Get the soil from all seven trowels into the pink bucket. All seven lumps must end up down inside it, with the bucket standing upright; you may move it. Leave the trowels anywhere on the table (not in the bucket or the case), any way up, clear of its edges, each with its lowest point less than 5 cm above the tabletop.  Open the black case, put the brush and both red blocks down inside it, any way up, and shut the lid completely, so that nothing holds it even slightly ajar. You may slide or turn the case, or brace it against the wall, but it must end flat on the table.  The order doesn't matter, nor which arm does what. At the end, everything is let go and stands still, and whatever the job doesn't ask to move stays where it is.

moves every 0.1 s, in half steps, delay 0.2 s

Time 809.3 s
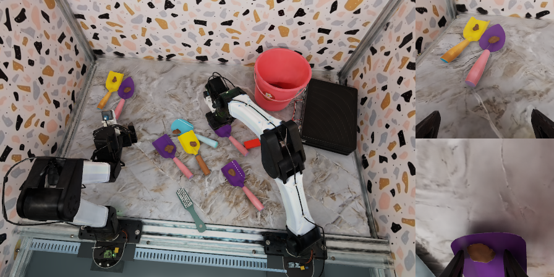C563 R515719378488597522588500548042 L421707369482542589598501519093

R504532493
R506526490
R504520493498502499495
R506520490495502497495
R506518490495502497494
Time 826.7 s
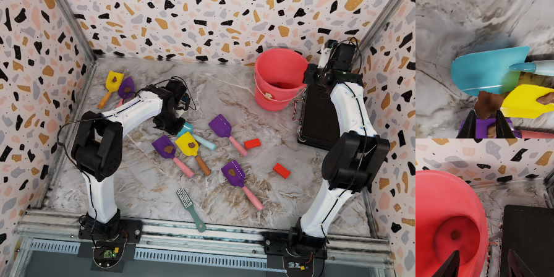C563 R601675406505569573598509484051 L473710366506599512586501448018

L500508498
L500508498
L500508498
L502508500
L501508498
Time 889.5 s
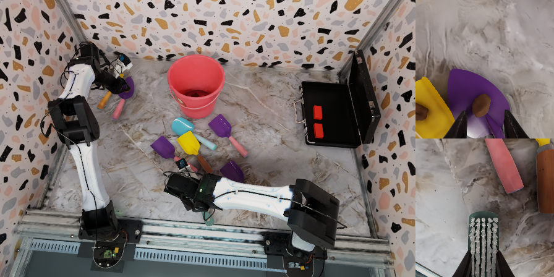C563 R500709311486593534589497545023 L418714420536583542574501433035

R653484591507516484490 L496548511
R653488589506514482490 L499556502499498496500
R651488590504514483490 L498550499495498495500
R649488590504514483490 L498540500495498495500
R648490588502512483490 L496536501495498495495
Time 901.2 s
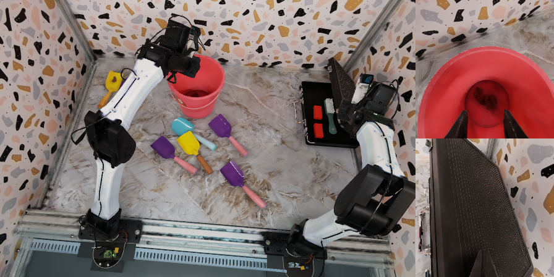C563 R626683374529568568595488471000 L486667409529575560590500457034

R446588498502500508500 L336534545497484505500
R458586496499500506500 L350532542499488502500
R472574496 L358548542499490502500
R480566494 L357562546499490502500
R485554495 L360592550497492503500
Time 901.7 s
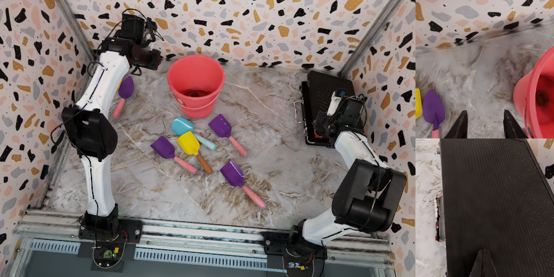C563 R616699373524569568596492473000 L450672419516577562596502474034

R487546497 L364618551492492502500
R486550493497502503500 L370642549488492501500
R483554488493502504500 L373646546488492501500
R485546487493502504500 L383638542490494500500
R485536487495502503500 L389622543494494499500
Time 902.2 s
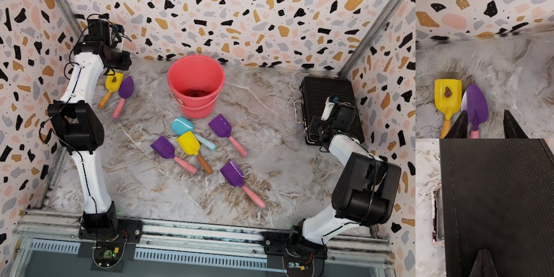C563 R615705374524569568596493473000 L420689426507580559599502485034

R486532485495502503500 L411590540500496500496
R486532485493500504500 L432572535502498500500
R486532483492500502500 L466546522
R486532483492500502500 L488528517
R486532483491500504500 L500520510504506499500
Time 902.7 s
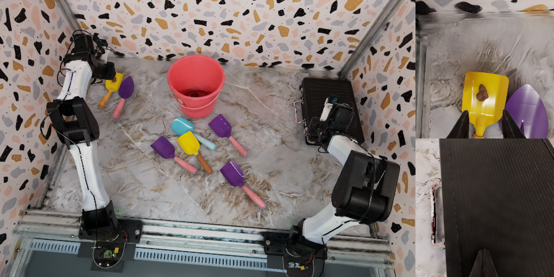C563 R615706374525569569596493472000 L401706431503583556600502493031

R488532482489500505500 L505518511503506497500
R487532480489500505500 L504522507
R487532480489500505500 L503524505
R489530480489498505500 L503524503
R489530480487498505500 L504526501
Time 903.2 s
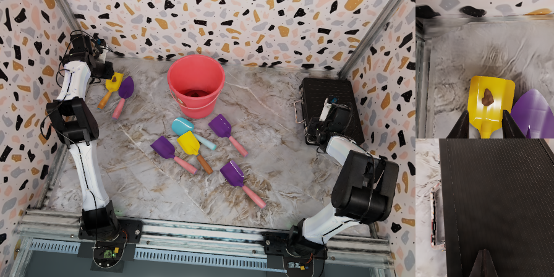C563 R615706375526567569595493471000 L401705433504581558600501492031

R489530480487498505500 L501526498
R489532480487498505500 L501518496
R489530480487498505500 L499510496
R489530480487498505500
R489530480487498505500
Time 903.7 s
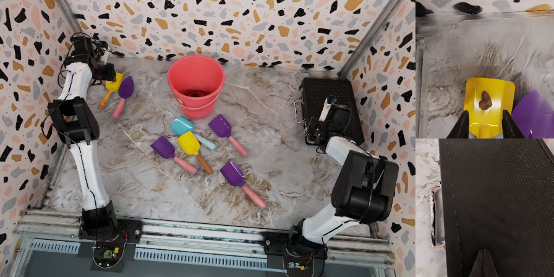C563 R615706375526567570595493471000 L402709433505582557599500490031

R489530480487498505500
R489512463480500509514 L499514515502498501500
R488492447472502513507 L499530529507496503500
R510462420471512517535 L497552523505496503504
R536432399476522518528 L496562511500496502500
R568396398489532515540 L499546504
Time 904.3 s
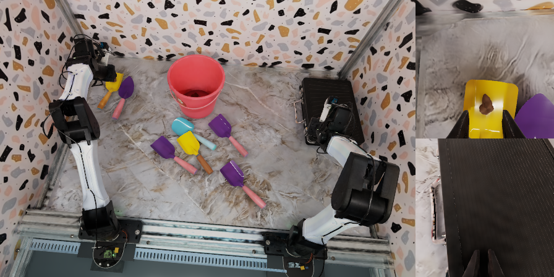C563 R613706370524574563595494471019 L401714435505581558599501490032

R594356412506538509537 L497532507
R593340449520534499540 L497526507
R582344474527528494527 L499528502500496502500
R552388494525516492513 L498524499
R530420505521508493500 L499516496
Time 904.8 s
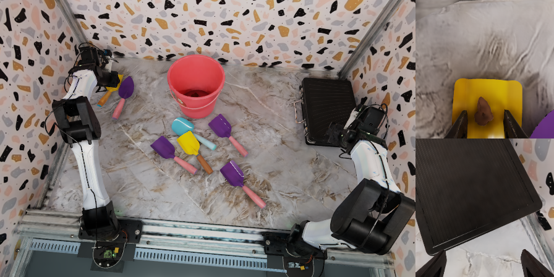C563 R627691351530581551587498451089 L401722435505581558599501490034

R519434512519504492500 L499518494496496501495
R520434516520502489500 L499518494494496501495
R523430519522502489500 L500518492494496499494
R523428521524502488500 L500518490494496499494
R522432522522502489500 L500516490494498499494
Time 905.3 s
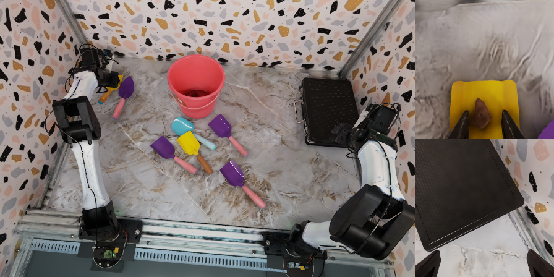C563 R628690349530582549586499449092 L401721435505580559599501490029

R517446519518502490500 L500516490494498499494
R511470512511502493500 L498516490494498499494
R506492507 L498514490494498501494
R502504501 L496514491494498501494
R502504500 L498514490494498501494
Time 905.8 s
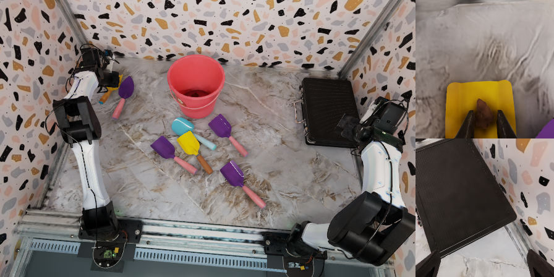C563 R630681352534575557586500449092 L402722436505580559600501490018

R502504500 L496498491494498501494
R502506500 L498482490494498501495
R502506500 L498458490494500501507
R500506500 L498432492
R500504500 L500422500
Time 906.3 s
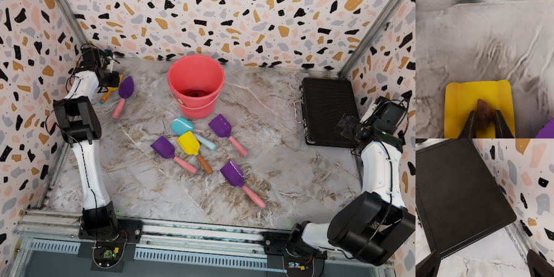C563 R630681352534575557586500448092 L402722434504582557600501491016

R500504500 L502412510506502499500
R500504500 L504424516510502500500
R500504500 L504438516512502499500
R500504500 L504448518514504499500
L503446522516504498500
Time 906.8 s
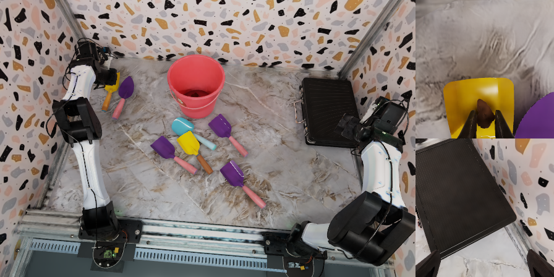C563 R630681352534575557586500448092 L401717432503586551600501492016

L504446524516504498500
L504444526518504498500
L504446526518504498500
L503452522516504498500
L503456520515502501500
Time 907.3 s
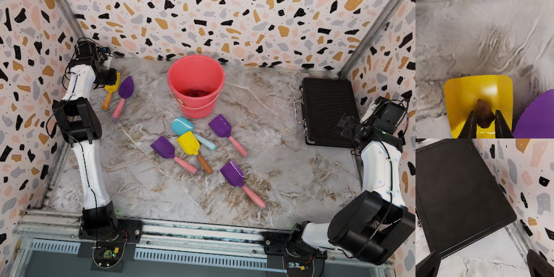C563 R630681352534575557586500448092 L401716432504585552600501492016

L500460516513502501500
L499466513509500502500
L497472507506500501500
L499476504
L500488498
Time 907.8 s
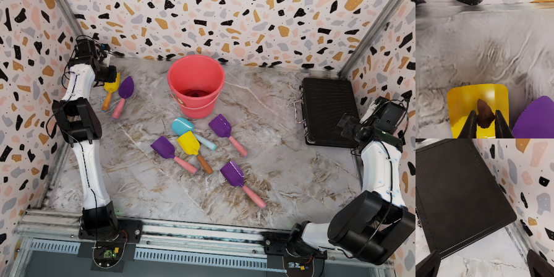C563 R630681352534575557586500448092 L402712435505583556600501491016

L501492498
L499492496
L499496496
hold
L501506496
